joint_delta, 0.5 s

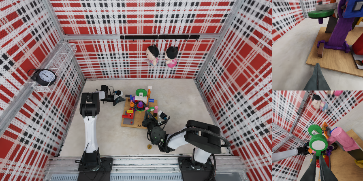R joints 68 101 28 74 56 49, 268 -19 176, 98 20 0, 12 -64 -76, 10. L joints 2 140 93 -26 68 78, 476 158 35, 13 -93 -35, -99 -10 -10, 0. Camera -126 56 880, 64 0 -77, -1 -100 0

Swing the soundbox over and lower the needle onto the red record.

R512592645437698367497
